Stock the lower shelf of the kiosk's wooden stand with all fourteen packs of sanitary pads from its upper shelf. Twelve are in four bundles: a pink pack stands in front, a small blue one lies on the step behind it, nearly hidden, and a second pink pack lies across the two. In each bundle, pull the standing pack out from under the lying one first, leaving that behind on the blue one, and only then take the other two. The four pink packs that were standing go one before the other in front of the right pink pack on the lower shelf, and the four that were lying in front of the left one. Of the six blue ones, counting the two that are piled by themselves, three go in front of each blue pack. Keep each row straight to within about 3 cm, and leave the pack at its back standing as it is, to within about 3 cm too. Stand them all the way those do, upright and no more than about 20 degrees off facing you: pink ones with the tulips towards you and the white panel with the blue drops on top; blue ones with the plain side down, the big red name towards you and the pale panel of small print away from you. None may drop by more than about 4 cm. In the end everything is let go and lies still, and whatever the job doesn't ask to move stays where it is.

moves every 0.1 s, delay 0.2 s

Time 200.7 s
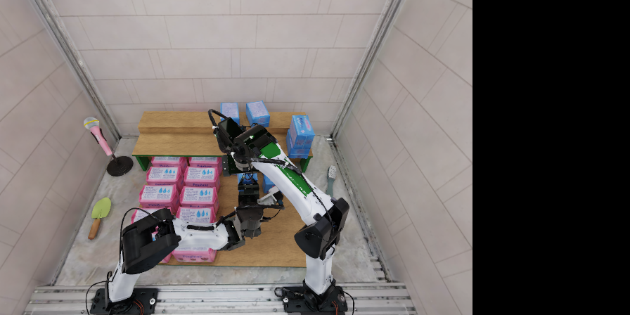C551 R509651360505590544400508495092 L510662361492501600501400501072

R498485503507499505500 L499497499
R498485503506499505500 L500498500
R498485503506499505500
R498486502506499505500
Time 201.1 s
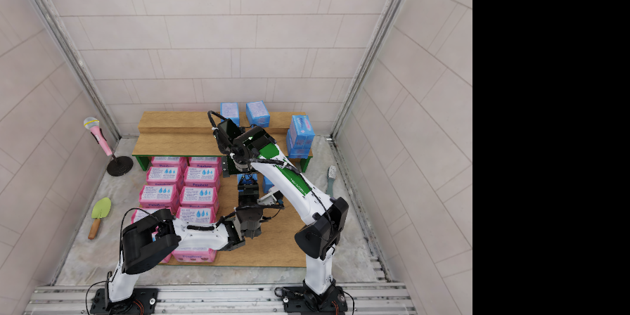C551 R508652360505590544401508494092 L510662361492501600500400501072

R499487502505500505500
R499492501503500503500
R499498502
R498502502
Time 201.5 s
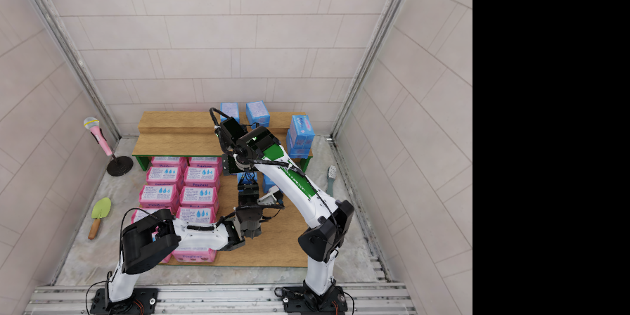C551 R508649361502588548400505493092 L510661361491500600499400500072

R499503501
R499503501
R499503501
R499503501
R499503500
R499503500
R498503500
R499503500
R499502500
